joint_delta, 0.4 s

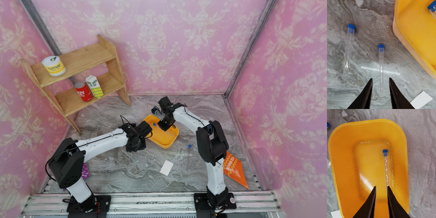R joints 30 115 93 -49 -7 -18, 391 -62 84, 21 26 -94, 76 -65 -1, 23. L joints -45 99 70 -51 -12 -55, 266 90 68, 26 5 -96, 19 -98 0, 34. Camera -115 -55 870, 64 -1 -77, -2 -100 0

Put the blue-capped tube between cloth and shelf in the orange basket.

R516260249502610821499 L500507485523500501499
